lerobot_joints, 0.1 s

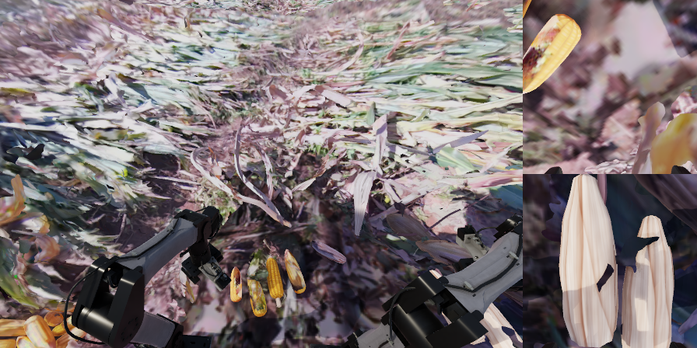R joints -61 90 97 -84 5 -63, 142 -529 407, 3 -23 -97, 2 -97 23, 68. L joints -18 82 56 -70 4 110, 190 183 256, -14 -1 -99, -79 61 10, 63. Camera -113 -19 1023, 70 5 -71, 6 -100 -1
{"right_j1.pos": -60.9, "right_j2.pos": 90.0, "right_j3.pos": 97.2, "right_j4.pos": -83.8, "right_j5.pos": 5.4, "right_j6.pos": -62.7, "right_grip.pos": 74, "left_j1.pos": -17.8, "left_j2.pos": 82.3, "left_j3.pos": 56.2, "left_j4.pos": -70.4, "left_j5.pos": 3.8, "left_j6.pos": 109.8, "left_grip.pos": 69}

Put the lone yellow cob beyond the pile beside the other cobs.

{"right_j1.pos": -60.9, "right_j2.pos": 90.0, "right_j3.pos": 97.2, "right_j4.pos": -83.8, "right_j5.pos": 5.4, "right_j6.pos": -62.7, "right_grip.pos": 73, "left_j1.pos": -14.0, "left_j2.pos": 80.0, "left_j3.pos": 54.9, "left_j4.pos": -72.9, "left_j5.pos": 5.2, "left_j6.pos": 110.0, "left_grip.pos": 69}
